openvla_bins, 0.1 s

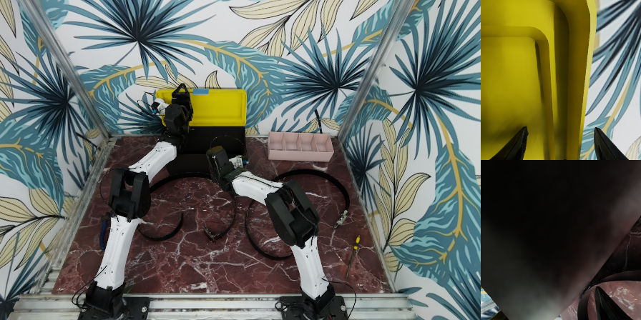R -103 8 982, -30 -26 92, 17 93 32, 65. L -221 -266 963, -4 -89 46, 4 -46 -89, 66. Camera 894, 2 -62 -79

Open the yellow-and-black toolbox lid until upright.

128 128 128 128 128 128 176 128 128 128 128 128 128 180
